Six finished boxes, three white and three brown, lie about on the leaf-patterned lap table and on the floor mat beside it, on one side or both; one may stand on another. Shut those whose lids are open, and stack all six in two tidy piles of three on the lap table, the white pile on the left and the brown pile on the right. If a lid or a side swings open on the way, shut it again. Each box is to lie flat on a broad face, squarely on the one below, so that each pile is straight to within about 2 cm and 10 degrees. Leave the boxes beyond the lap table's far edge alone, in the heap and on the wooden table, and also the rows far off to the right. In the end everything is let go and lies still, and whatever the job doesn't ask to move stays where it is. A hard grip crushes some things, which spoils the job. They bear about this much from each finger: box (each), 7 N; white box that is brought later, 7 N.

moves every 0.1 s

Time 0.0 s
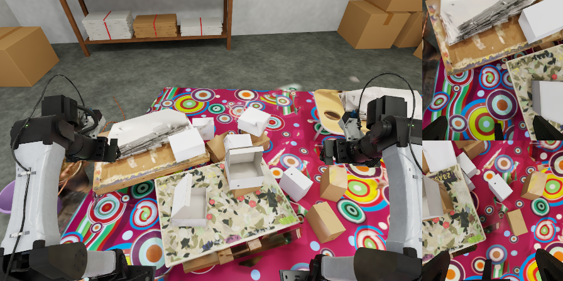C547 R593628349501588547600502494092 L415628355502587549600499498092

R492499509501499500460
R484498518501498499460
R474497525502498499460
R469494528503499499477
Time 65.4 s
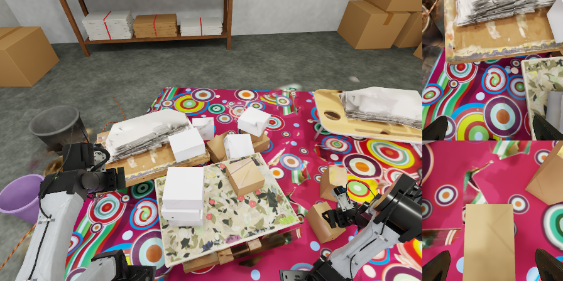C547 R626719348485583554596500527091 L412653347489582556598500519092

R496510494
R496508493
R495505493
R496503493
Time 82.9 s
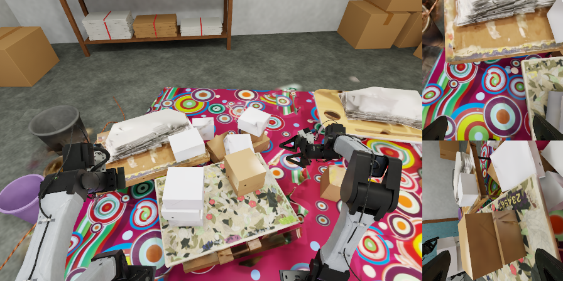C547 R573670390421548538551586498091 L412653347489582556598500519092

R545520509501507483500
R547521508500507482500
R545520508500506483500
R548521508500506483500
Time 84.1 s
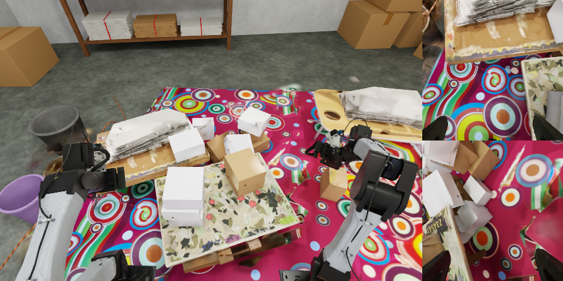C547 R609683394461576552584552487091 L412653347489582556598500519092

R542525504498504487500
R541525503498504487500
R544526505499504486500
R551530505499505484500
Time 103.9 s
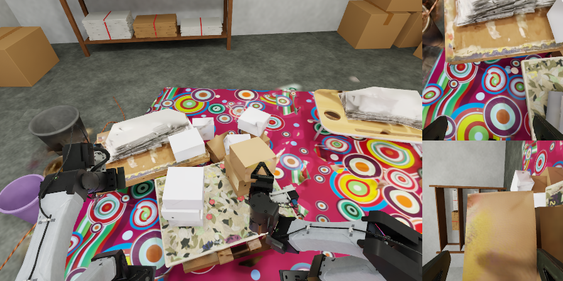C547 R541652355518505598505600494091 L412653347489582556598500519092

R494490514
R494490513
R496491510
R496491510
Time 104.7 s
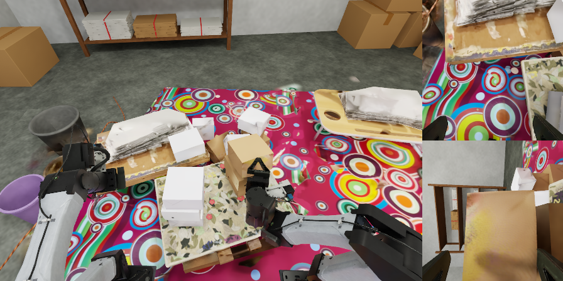C547 R539653360518505598505600494091 L412653347489582556598500519092

R499490506
R499490505
R499491505
R499491505
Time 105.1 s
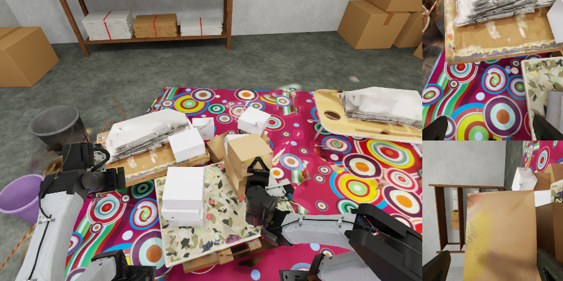C547 R539651360518505598504600495091 L412653347489582556598500519092

R499493504
R500496502
hold
hold
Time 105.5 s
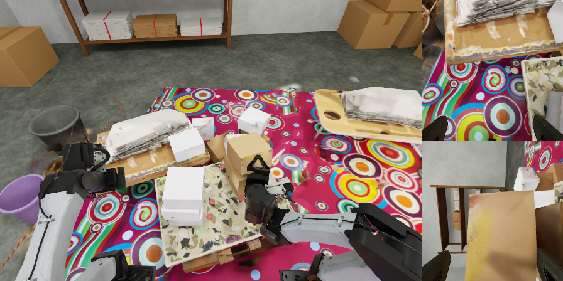C547 R538650361518504598504600495091 L412653347489582556598500519092

hold
R500504500
R500509499
R501515499
R502520497
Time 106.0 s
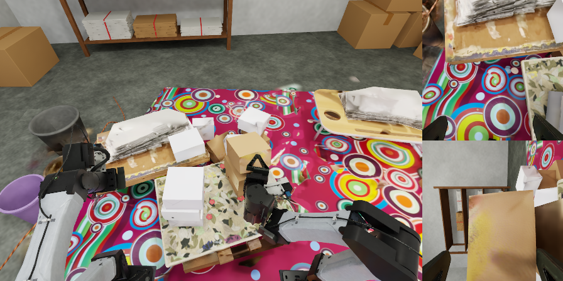C547 R538650362518502598500600498091 L412653347489582556598500519092

R504524496497500497500
R505526495497500496500
R505523494498500497500
R504523494497500497500
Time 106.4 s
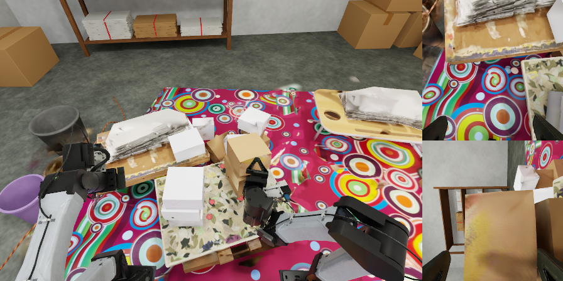C547 R538655362518502598501600498091 L412653347489582556598500519092

R504521494497500496500
R504518494498500497500
R506516491498500497500
R507514488497500497500
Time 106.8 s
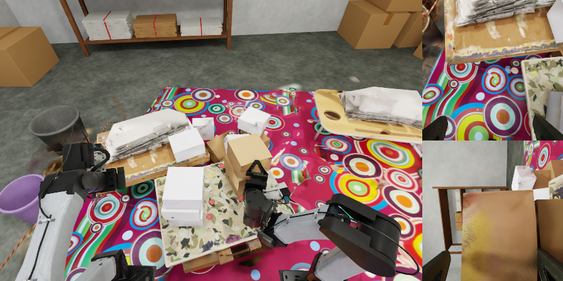C547 R538657361518502598501600498091 L412653347489582556598500519092

R506511489497500497500
R508510487497500497500
R508510485497500497500
R509510484498501498500
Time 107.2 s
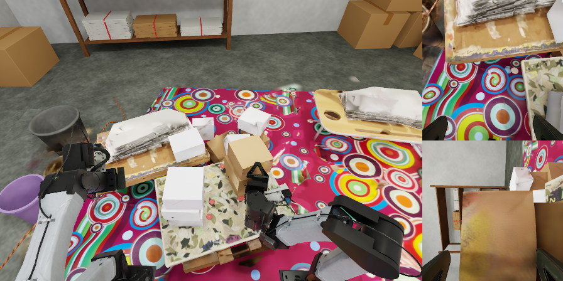C547 R539659360518503598503600496091 L412653347489582556598500519092

R507506486
R507504489
R506502491
R506502491
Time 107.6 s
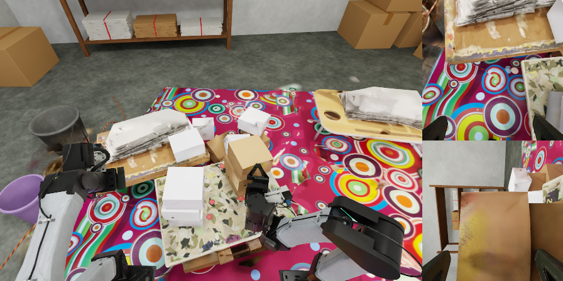C547 R539659359518503598504600496091 L412653347489582556598500519092

R506502491
R506503491
R505502494
R503501496
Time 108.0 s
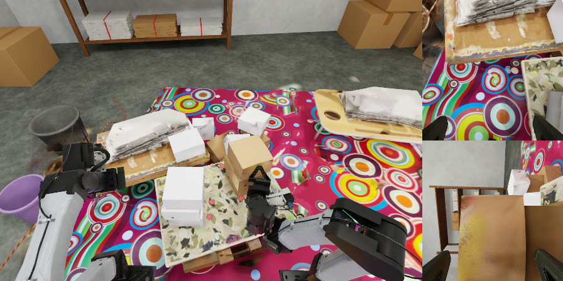C547 R540660357519504598504600496091 L412653347489582556598500519092

R501500498
hold
hold
hold
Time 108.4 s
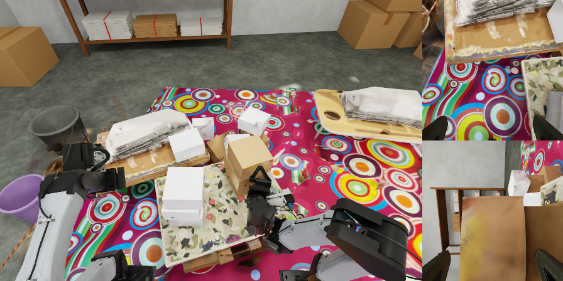C547 R541660357519503598502600496091 L412653347489582556598500519092

R502496494499499498500
R504491488498499496500
R507486486497500493500
R508484487496500489500
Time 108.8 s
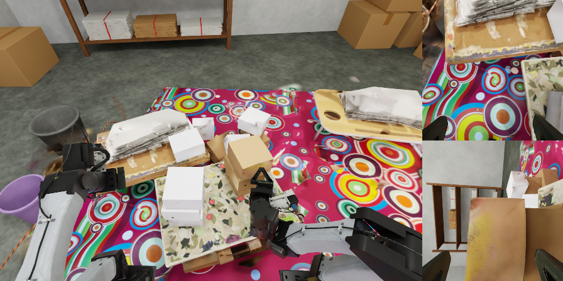C547 R542658354518505598507599493091 L412653347489582556598500519092

R509486492494500484500
R508485497493499481500
R507483501493497480500
R506479504493495481500
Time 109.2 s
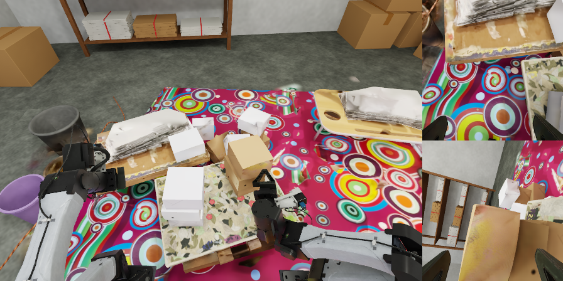C547 R546656350518512598531594483091 L412653347489582556598500519092

R505480506491492480500
R506481508490491480500
R507482508490488481500
R507483508490487482500
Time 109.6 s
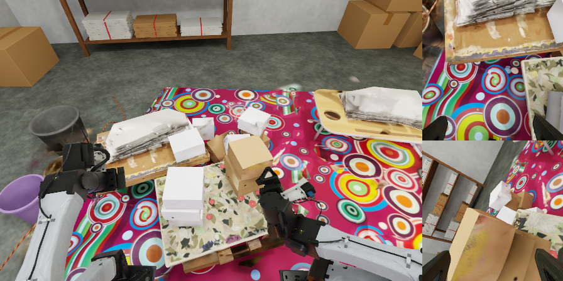C547 R552653350516520597552582474091 L412653347489582556598500519092

R507484507489485482500
R506485506489483482500
R506485505489482482500
R505485505489481482500
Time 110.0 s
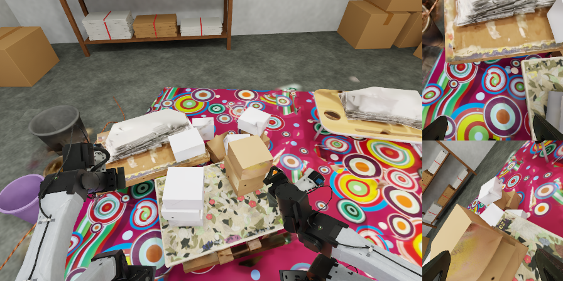C547 R558652350510532594569566470091 L412653347489582556598500519092

R505485505489480482500
R506484504489480482500
R507484504489480482500
R507484504489480482500
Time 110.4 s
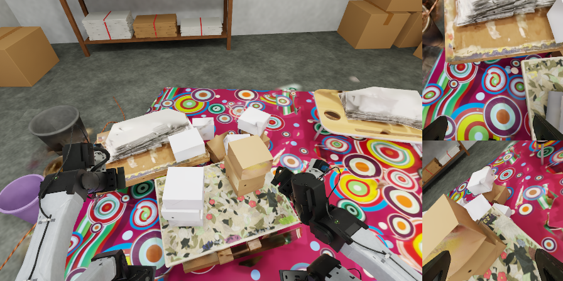C547 R565651350506545589584546471091 L412653347489582556598500519092

R508485505488481482500
R510486505487481482500
R512488506487483483500
R513493506485483484500
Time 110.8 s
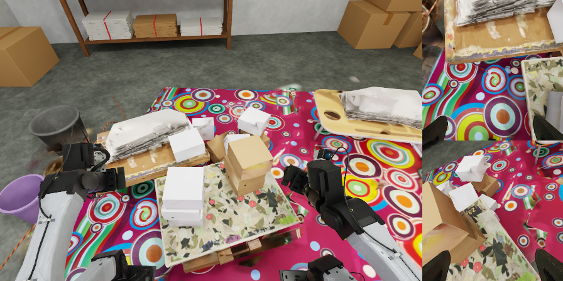C547 R571649350505556582592528475091 L412653347489582556598500519092

R515496504484484485500
R516496502484484486500
R508493503490487491500
R506494501492487493500
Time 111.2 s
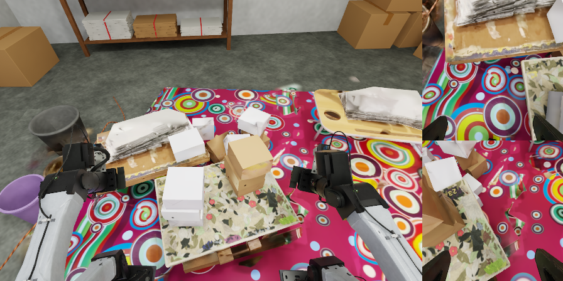C547 R578652349507573568598508481091 L412653347489582556598500519092

R507494499493489495500
R509496498493490496500
R505496500494491497500
R503495500496491498500
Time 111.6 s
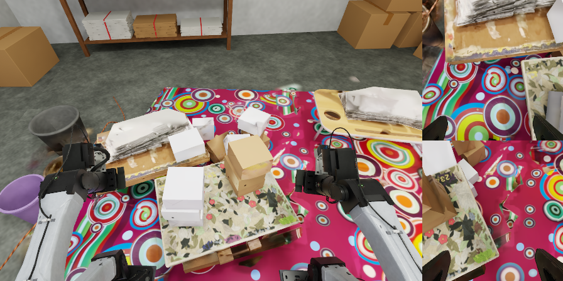C547 R581654346507579561599501487091 L412653347489582556598500519092

R502494500497493499500
R502494499498493500500
R502494500498494500500
R502494500498494501500
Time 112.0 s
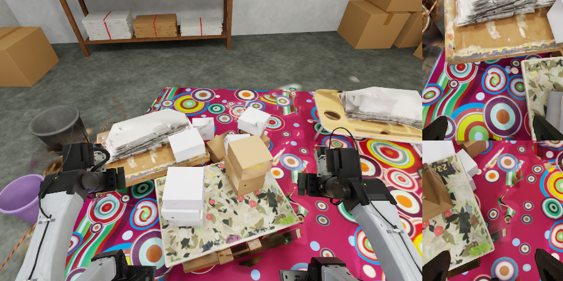C547 R582655344506582557600499491091 L412653347489582556598500519092

R501493501499495501500
R499492503500496501500
R498491505501497501500
R499491506501497501500
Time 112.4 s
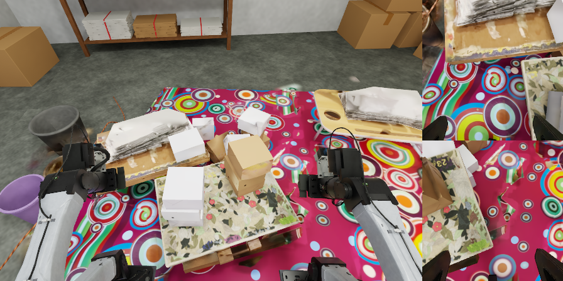C547 R583655343505583555600498493091 L412653347489582556598500519092

R499491506501498502500
R499491506501498502500
R499493504
R499496502
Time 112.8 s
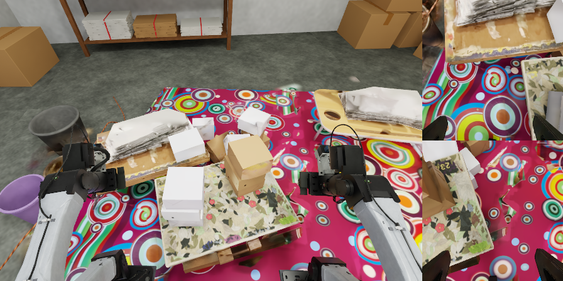C547 R583653344503583556600500495091 L412653347489582556598500519092

hold
hold
hold
hold
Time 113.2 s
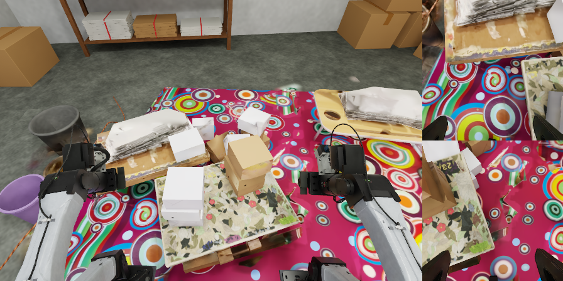C547 R582653344502583556600500496091 L412653347489582556598500519092

hold
hold
hold
hold
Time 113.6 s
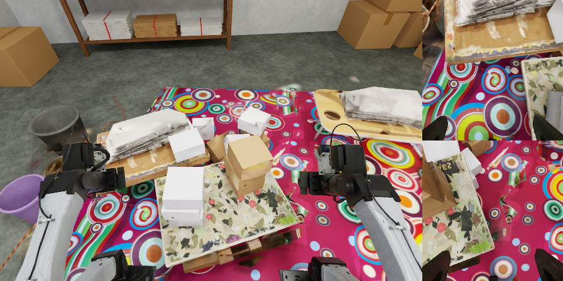C547 R582653344502583556600500496091 L412653347489582556598500519092

hold
hold
hold
hold
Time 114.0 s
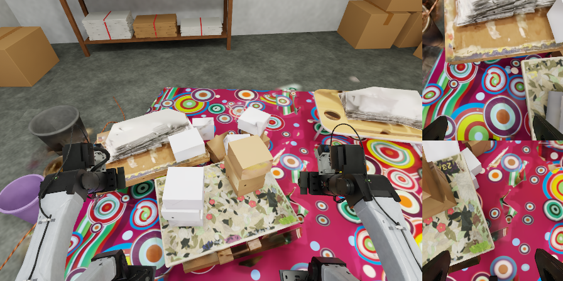C547 R582653344502583556600500496091 L412653347489582556598500519092

hold
hold
hold
hold
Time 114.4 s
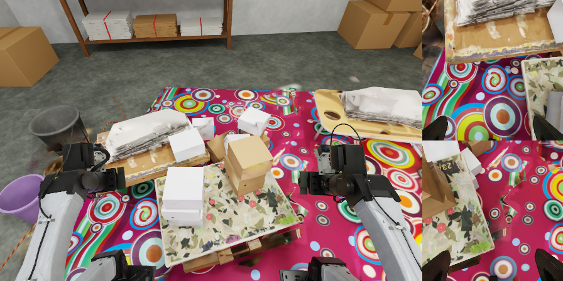C547 R582653344502583556600500496091 L412653347489582556598500519092

done
